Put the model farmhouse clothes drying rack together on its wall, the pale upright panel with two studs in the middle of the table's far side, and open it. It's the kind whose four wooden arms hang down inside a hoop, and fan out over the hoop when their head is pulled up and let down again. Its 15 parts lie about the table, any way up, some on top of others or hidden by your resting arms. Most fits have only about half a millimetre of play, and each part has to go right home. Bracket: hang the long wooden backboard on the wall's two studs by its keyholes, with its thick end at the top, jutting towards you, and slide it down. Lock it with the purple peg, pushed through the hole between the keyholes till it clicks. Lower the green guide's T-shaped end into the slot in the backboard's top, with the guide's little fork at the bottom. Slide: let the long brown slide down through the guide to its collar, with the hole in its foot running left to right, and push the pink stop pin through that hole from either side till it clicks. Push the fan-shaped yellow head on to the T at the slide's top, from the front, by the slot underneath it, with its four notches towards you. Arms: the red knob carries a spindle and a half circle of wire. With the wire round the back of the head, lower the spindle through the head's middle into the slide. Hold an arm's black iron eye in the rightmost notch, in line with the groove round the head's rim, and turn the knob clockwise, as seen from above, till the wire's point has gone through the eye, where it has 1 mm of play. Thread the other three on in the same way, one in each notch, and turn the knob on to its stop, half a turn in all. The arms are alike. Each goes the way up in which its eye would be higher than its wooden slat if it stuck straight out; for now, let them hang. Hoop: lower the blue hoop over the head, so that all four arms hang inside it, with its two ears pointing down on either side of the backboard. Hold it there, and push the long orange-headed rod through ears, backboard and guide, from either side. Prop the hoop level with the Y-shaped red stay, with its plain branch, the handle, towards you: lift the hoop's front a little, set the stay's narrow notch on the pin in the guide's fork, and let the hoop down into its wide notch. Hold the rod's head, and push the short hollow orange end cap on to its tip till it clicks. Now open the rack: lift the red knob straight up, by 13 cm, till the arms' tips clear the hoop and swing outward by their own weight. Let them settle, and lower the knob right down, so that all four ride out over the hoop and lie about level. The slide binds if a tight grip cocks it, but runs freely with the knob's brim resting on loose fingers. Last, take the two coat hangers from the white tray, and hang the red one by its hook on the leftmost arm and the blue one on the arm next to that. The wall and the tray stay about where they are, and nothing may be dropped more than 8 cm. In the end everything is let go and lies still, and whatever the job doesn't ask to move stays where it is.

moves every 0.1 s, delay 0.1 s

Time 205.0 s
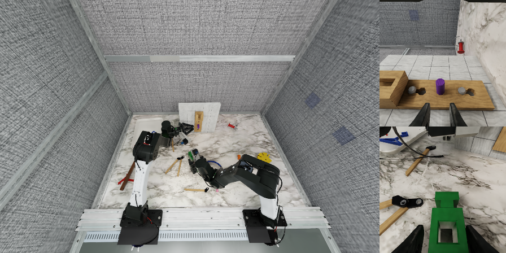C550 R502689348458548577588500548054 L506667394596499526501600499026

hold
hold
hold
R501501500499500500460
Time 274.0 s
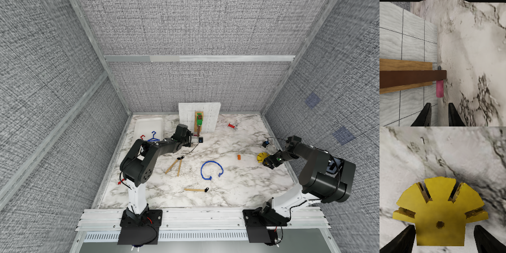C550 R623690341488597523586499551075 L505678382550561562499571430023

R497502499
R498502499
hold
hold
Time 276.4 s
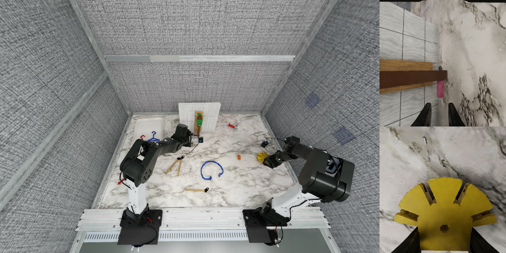C550 R622690341487597522586500551054 L505678382550561562500571429029

R474464505511487503490 L506474452467478472512
R458456510520478503490 L508461441465477467500
R436457510527469504490 L511456435465477466500
R420466503529464506490 L510461435463477466500
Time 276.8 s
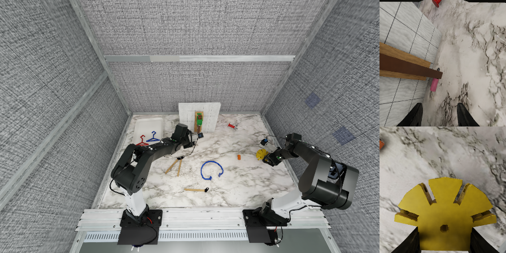C550 R616681343484594530579494561054 L506668372553562557531548418045

R413474501530461507490 L508469436462477468500
R414474504532460507490 L507474437461477469500
R416470508535460506490 L505475439462478470500
R417467509536459506490 L505474442464478471500
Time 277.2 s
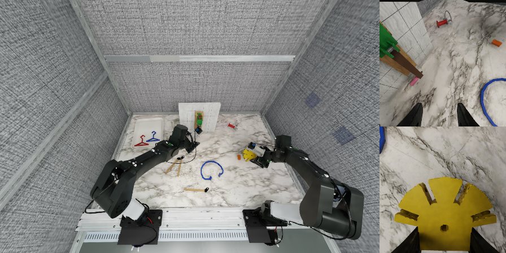C550 R590673342465584542551479583054 L510654356563559551559507420045

R416466508537459507490 L503475446467479473500
R416465507537459507490 L503477449468481475500
R416466504537459508490 L502481454472483478500
R416464502537459508490 L502483459475485480500
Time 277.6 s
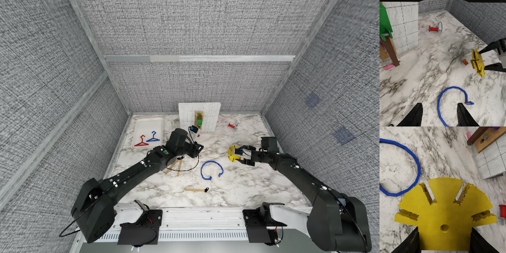C550 R563666342442568545515454588054 L513643342570553547569468435045

R420466500534461508490 L503491469481489485500
R423471497531463508490 L504496479487492490500
R441477498524472507490 L505507490491494495500
R455476502520479507490 L506512496495496499500
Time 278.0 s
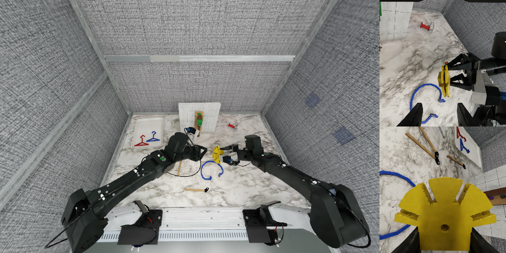C550 R539661340423554533485434574054 L516637334575549545566446448045

R474476505516488506490 L505514499497497500500
R485479505512493506490 L504515501498498502500
R492483502509495505490 L502511499
R494485502507496504490 L500508498
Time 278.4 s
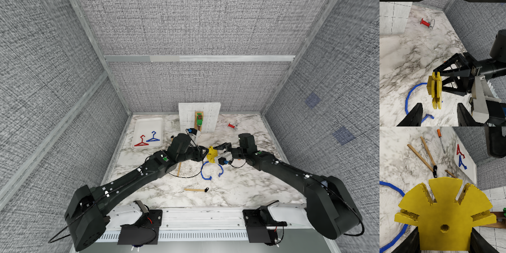C550 R532659340418550529479427565054 L518640334574550544567443452045

R494487501506496504490 L499505498
R494487502506497504490 L499504497
R495488501505497504490 L499504497
R496491501504498503490 L498505497
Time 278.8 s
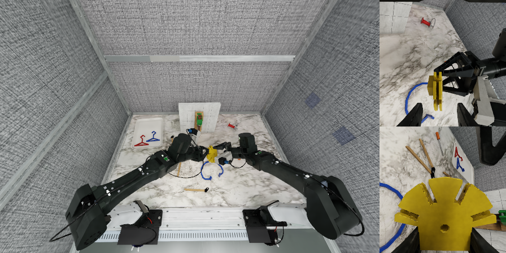C550 R531657341417547529479425563054 L518640334574550544567443452045

R498494500 L498505497
R499497500 L498503498
hold
L499497499
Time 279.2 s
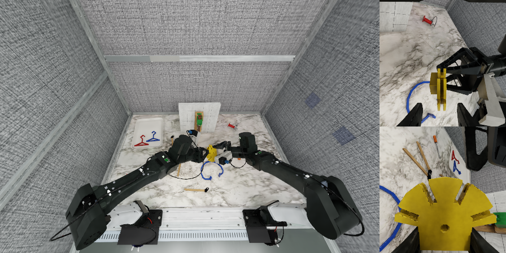C550 R530656341415544529480423560054 L518642334573552545568444453045

L499497499
L499497499
L500498499
L500499500
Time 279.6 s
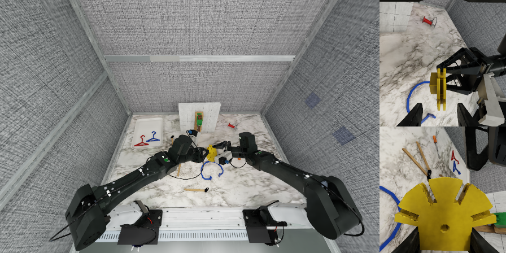C550 R530656341415544529480423560054 L518641333573551545568444452045

hold
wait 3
L505501504501500500500
L509502508502499499500
L515506510
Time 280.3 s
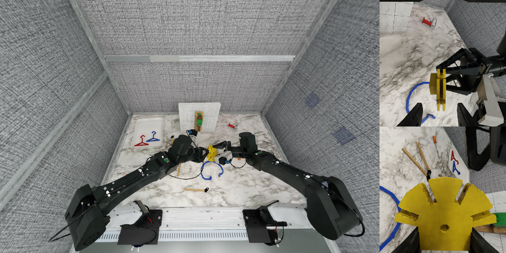C550 R530655341415544529480422560054 L518641334574550545568444452045

L518512512
L517514512500499502500
L515510512
L512503510
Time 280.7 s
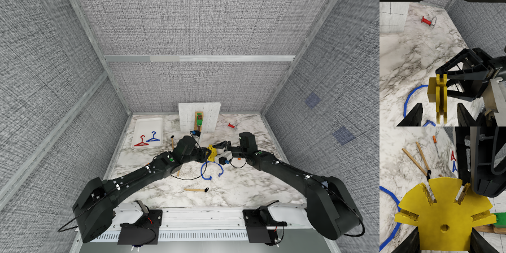C550 R530655341415544529480422560054 L522647336572552545569446452045

L511498509501499499500
L509494508
L508493508
L506494507
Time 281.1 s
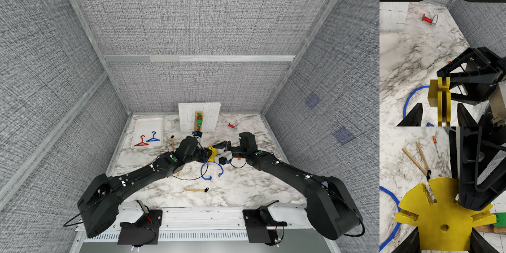C550 R530655341415544529480422560054 L524647336572552545569446452045

L506495506
L505495506
L505496506
L504496504
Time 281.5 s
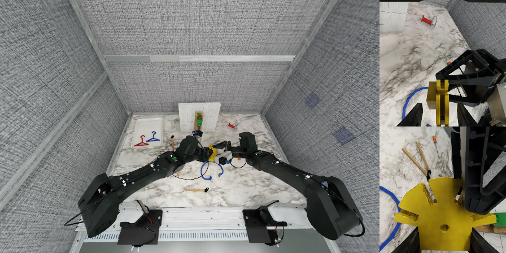C550 R530655341415544529480422560054 L525646337573551546569446452045

L502498502
hold
hold
hold
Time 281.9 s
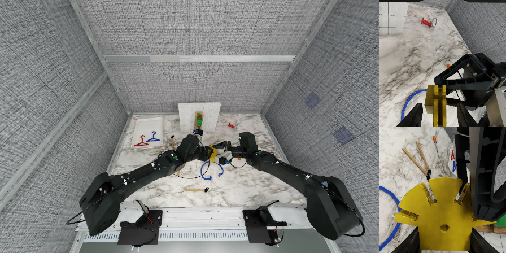C550 R530655341415544529480422560054 L525646338573551546569446452045

hold
L500501500500501500460
L500500500500501500460
L500500500500501500476
L500500500500500500487
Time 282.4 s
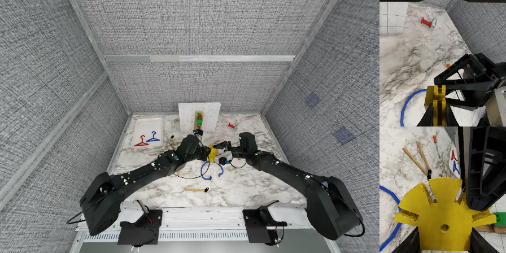C550 R530656341415544529480423560054 L525646338573551546569445452014

L500500500500500500487
L500500500500500500487
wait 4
R500499500500500500514
R500499500500500500514
R500499500500500500513
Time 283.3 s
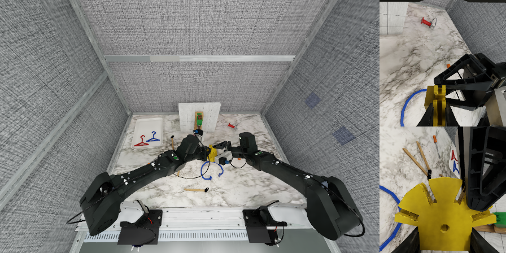C550 R530656341415544529480423560066 L525646338572551546569446452014

hold
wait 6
R508498495499499499500 L502492504501498496490
R516496490498498499500 L504485508501496492490
R527494492502503498500 L498476518500487481490
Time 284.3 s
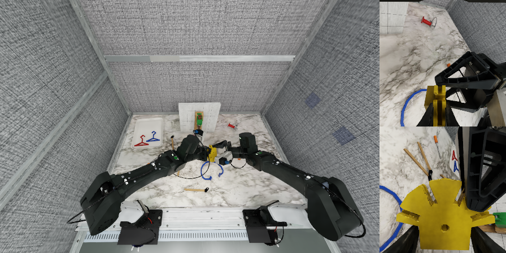C550 R531655340415545528479423561067 L525646338573551546569445453014

R534493497505509497500 L491469528500478472490
R540510491507518495500 L481467536499470464490
R545531485505526493500 L470466542498463459490
R543541483499530496500 L466463543498462456490
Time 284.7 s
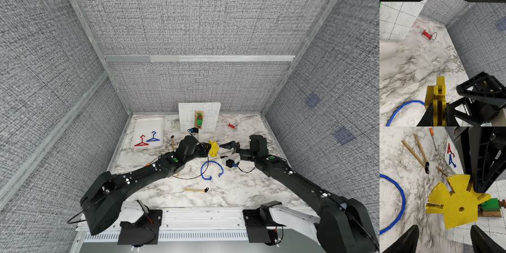C550 R541653336420544540484419557067 L524642344572537558563430467014

R539536490496532502500 L465460541499462455490
R525512512486529511500 L466462539499463456490
R513493529477525519500 L467470538498464458490
R501469553470520526500 L468481535497466461490
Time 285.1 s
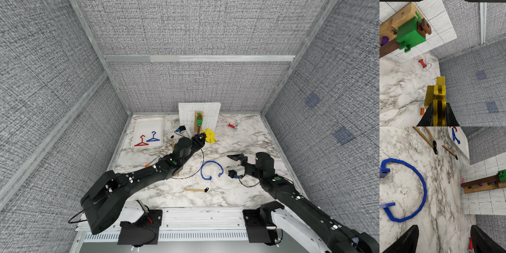C550 R551663332432548556505427568067 L516631356554511583535407489014

R494454566466516531500 L470485532496468464490
R488443570465513535500 L475482528498473468490
R485443565463510537500 L482477524501478472490
R484443565465510538500 L488481518502485479490
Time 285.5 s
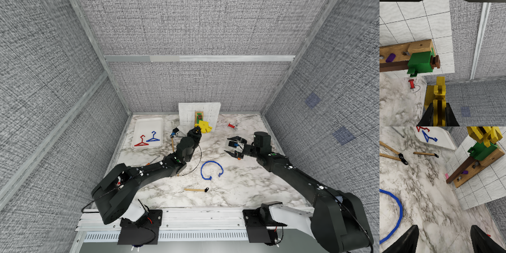C550 R548647356428544553535458584067 L510629366531502595509400500014

R485446569466511538500 L492490514502490485490
R484458563476514534500 L495499512501495491490
R483467556486517530500 L496504511501497495490
R479490530498520523500 L497505511501498497490
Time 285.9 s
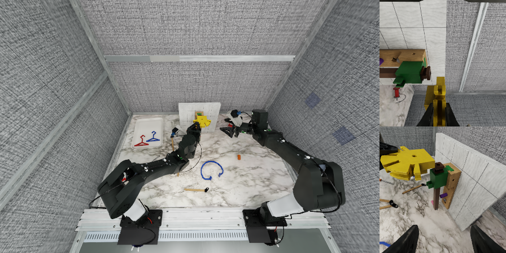C550 R544634377422533553555495584067 L509628369525499597500400499014

R475503514508523518500 L496505511501498497490
R474524490511523513500 L495503510501498497490
R478530478512523510500 L496502509501498498490
R486517479512519507500 L496499507
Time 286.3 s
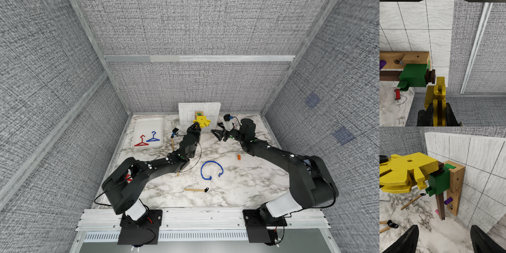C550 R533646373427528562566503575067 L509630371524499597499400499014

R492504486512514506500 L497498505
R501487500512511506500 L496498504
R506482507511509505500 L496499504
R507482509509507504500 L496499504
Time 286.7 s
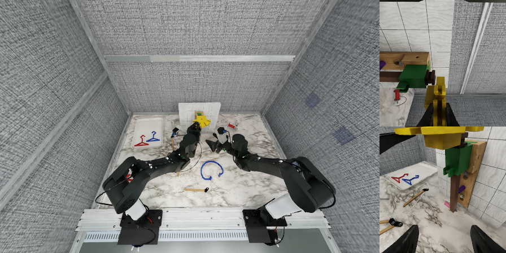C550 R528653366433523570573501569067 L509629371523499597499400499014

R506486506507505503500 L497500503
R505490504505504502500 L499500502
R504492503504503502500
R503493503504502502500
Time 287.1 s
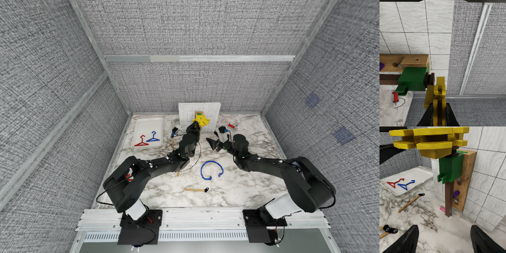C550 R529651367435520573574500567067 L508629372522498597498400498014

R502494502503501501500
R501496501
hold
hold
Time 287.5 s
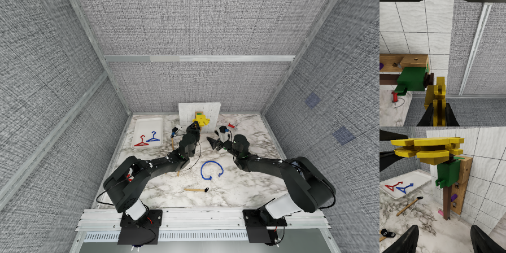C550 R530650367435517574575499566067 L508629372522498597498400498014

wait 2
L499502502
L498504504500501502490
L498504504
L499504503
L501502501
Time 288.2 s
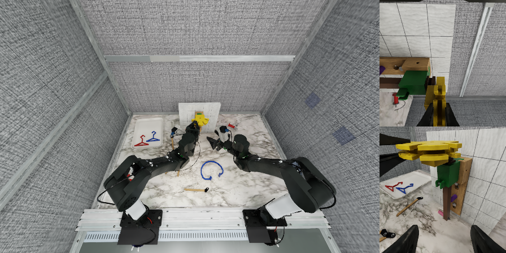C550 R530649367435517574575499566067 L507630374521498598498400499014

L502502500501502502490
L502502500
L502502500
L502502499
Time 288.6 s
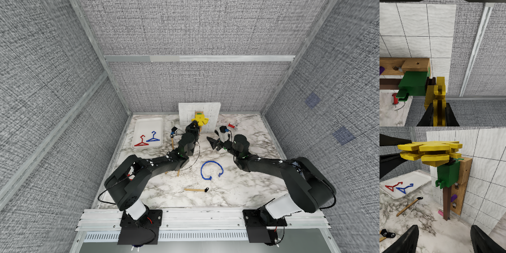C550 R530649367435517574575499566067 L507630374522498598498400498014

L501501499
hold
hold
hold
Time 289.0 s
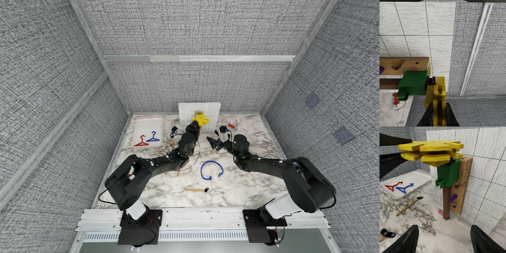C550 R530650367435517574575499566067 L507630374523498597499400498014

hold
L500502499
L499502499
hold
L499502499
L499502499
L499502500
L500501501
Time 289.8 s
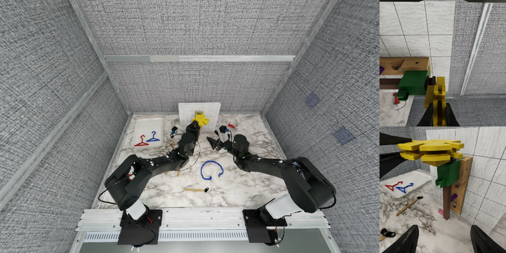C550 R530650367435517574575499566067 L507630374523498597500400498014

hold
hold
L500501501
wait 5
L500501502
hold
hold
L501498501
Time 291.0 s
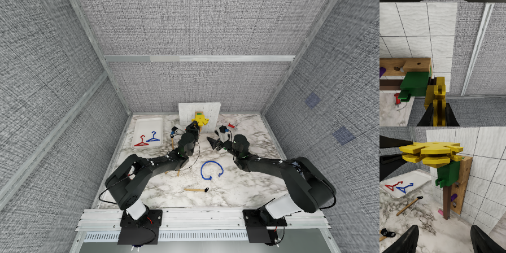C550 R530650367435517574575499566067 L507631374523498597500400498014

L501498501
L501498501
L501498502
L501498502
L501498502
L501498501
L500498501
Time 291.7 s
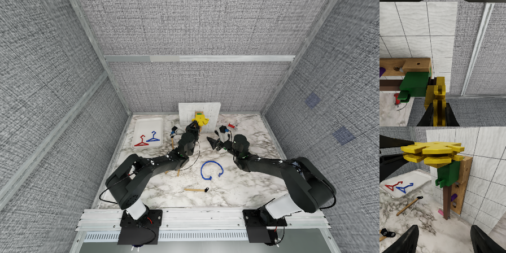C550 R530650367435517574575499566067 L507631375523498597500400498014

L500498502
L500499503
L499500504
L499501502
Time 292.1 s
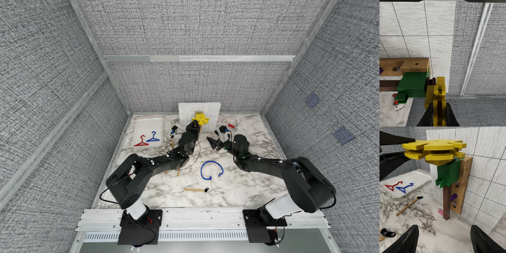C550 R530650367435517574575499566067 L507630375523497597500400497014

hold
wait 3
L500500502
L500500505
L500500508
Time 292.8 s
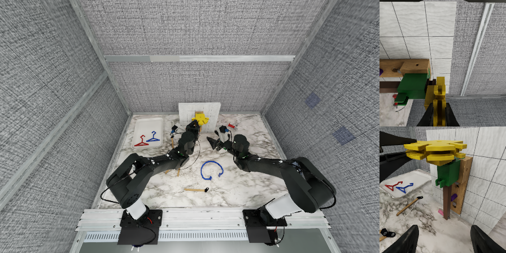C550 R530650367435517574575499566067 L507630376523498597500400498014

L500500510
L500500511
L500500512
L500500512
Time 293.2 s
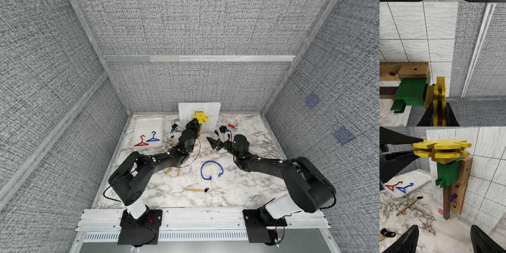C550 R530650367435517574575499566067 L507630380523498597500400498014

L500501511
L500500507
L500501503
L500501502
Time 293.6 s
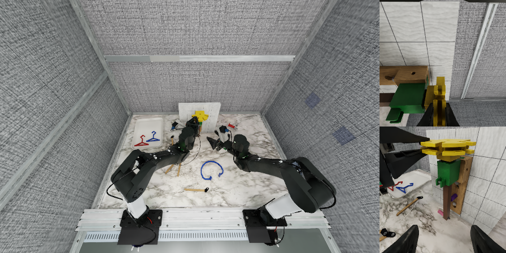C550 R530650367435517574575499566067 L507630382523498597500400498014

L500501502
L500501502
L500501502
L500501502
L500501502
L500501502
L500501502
L500501502
L500501502
L500501502
L500501502500500500514
L499501502500500500514
L499501502500500500512
L500503498
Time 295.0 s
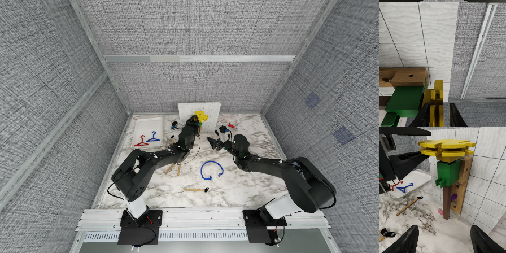C550 R530650367435517574575499566067 L507630384523497597499400497026

L502503496
L502503496
L501504497
L500504497
L500504497
L500504497
L500503498
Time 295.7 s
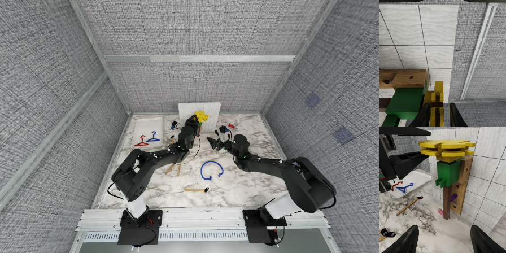C550 R530650367435517574575499566067 L506630383523497597499400497027

hold
hold
hold
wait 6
R518524495491500486480 L498498493
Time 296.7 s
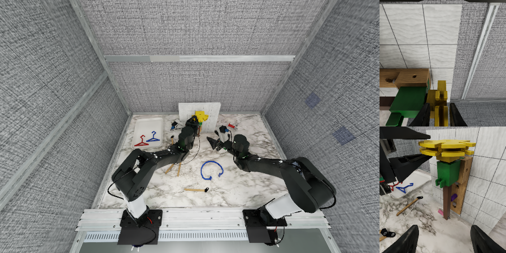C550 R530650367435517574575499566067 L506631383523498597500400498027

R537548489483499473480 L496498485501499500500
R555553497479499464489 L494497478
R563551505477499461500 L494496474501499499500
R562545520476497462500 L494496479
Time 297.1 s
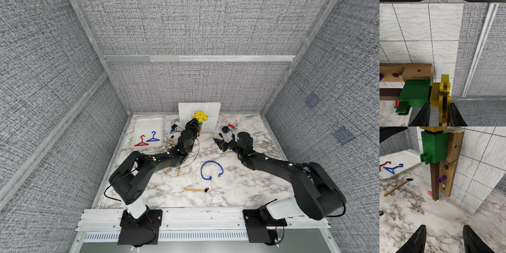C550 R542656369444538574576489564048 L506632378524499597500400498027

R561544528475495463500 L494496485501499499500
R558549533473495465500 L494495493
R556552531472495466500 L495494497
R552549527474495468500 L496492500
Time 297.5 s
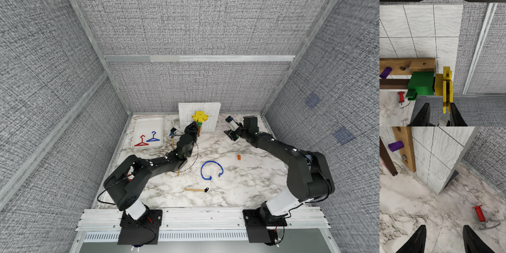C550 R561660386463564567571473565048 L506633373525499597501400499027

R549544526475495470500 L496492500
R542542525478495474500 L496492500
R536541526479495477500 L496492500
R523543526483494482500 L497493500
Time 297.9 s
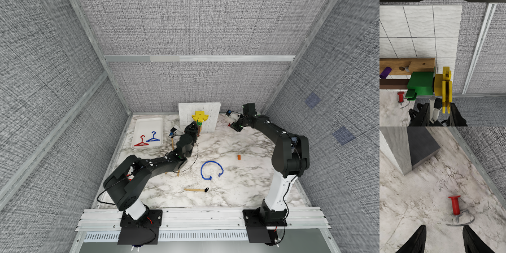C550 R575667402482581556560464571048 L505633373525499597500400499027

R511544527485494486500 L497495500
R502542518488495491500 L498498501
R497538511490496494500
R498531498491497497500
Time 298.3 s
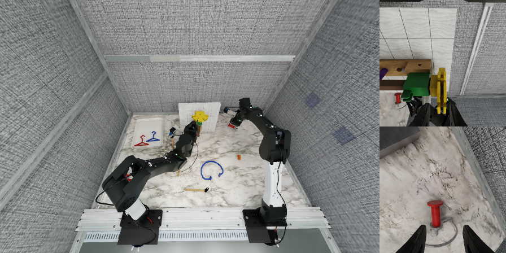C550 R579674416490585551552461576048 L505631373524497597499400497027

R497523494492498498500
R497520491493499499500
R497519492493499499500
R497521492493499499500
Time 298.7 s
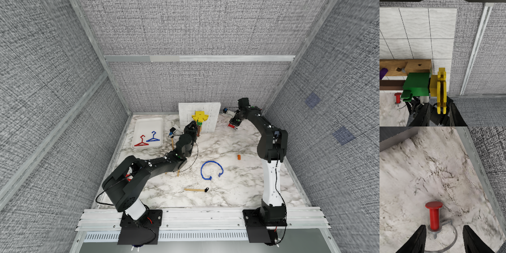C550 R579675417491586550551461577048 L505631373524497597499400497027

R497521492493499500500
R497519492494499500500
R498514494495500500500
R499506496
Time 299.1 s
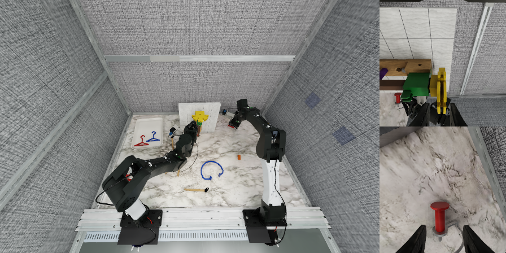C550 R578680415491589545550465579048 L505631373524497597499400497027

R500502498
hold
hold
hold
